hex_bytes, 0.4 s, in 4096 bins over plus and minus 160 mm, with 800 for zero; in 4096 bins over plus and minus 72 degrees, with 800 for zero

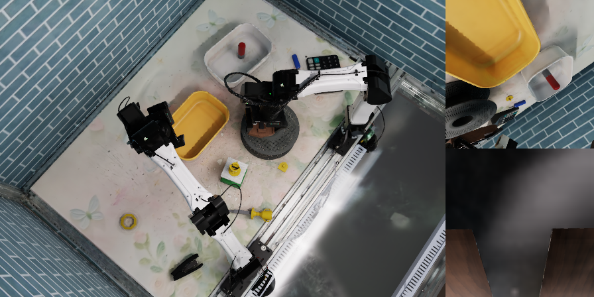R 126 1278 423, -16 95 -28, 98 18 5, 84. L -145 1176 414, 28 78 56, -39 -44 81, 93. Camera 1417, 0 96 27, 100 0 0

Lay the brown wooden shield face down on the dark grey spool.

80B8838E67BA80881B8C0800800800800800800002
